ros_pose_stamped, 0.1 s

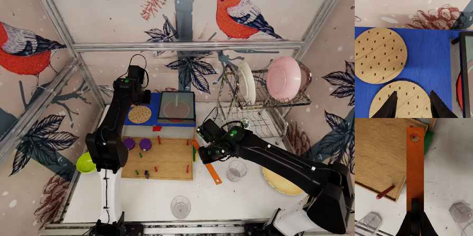R 264 -58 158, 25 19 -95, 35 -93 -9, 10. L 553 237 223, 55 0 -83, -2 -100 -1, 44. Camera -48 61 797, 64 0 -77, -1 -100 -1
right_pose: {position: {x: 0.2644, y: -0.0581, z: 0.1583}, orientation: {x: -0.973, y: -0.169, z: -0.140, w: 0.071}}
right_gripper: {position: 0.0098}
left_pose: {position: {x: 0.5534, y: 0.2371, z: 0.2234}, orientation: {x: -0.957, y: 0.009, z: -0.289, w: 0.002}}
left_gripper: {position: 0.0437}

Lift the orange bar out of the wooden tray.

right_pose: {position: {x: 0.2777, y: -0.0904, z: 0.1304}, orientation: {x: -0.981, y: -0.101, z: -0.159, w: 0.046}}
right_gripper: {position: 0.0000}
left_gripper: {position: 0.0444}
